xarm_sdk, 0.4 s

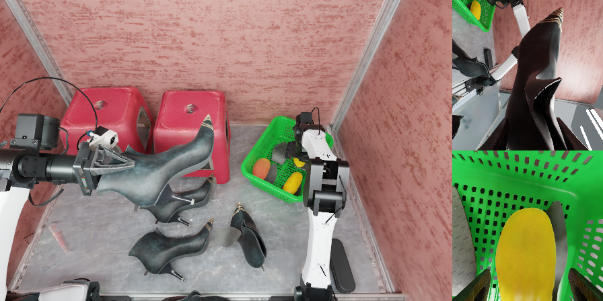R 526 -383 41, 28 -20 -94, -35 -93 9, 80. L 189 128 436, 7 -98 -19, 6 -18 98, 49. Camera -121 -69 891, 63 -1 -78, 0 -100 1
right.set_servo_cartesian([525.6, -382.9, 41.2, 174.3, -19.3, -18.8])
right.set_gripper_position(724)
left.set_servo_cartesian([188.9, 127.7, 436.0, 100.8, 2.8, 4.7])
left.set_gripper_position(444)

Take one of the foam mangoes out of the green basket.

right.set_servo_cartesian([524.4, -381.0, 35.9, 174.0, -18.4, -17.7])
right.set_gripper_position(618)
left.set_servo_cartesian([189.1, 127.7, 436.1, 100.7, 2.6, 4.7])
left.set_gripper_position(51)
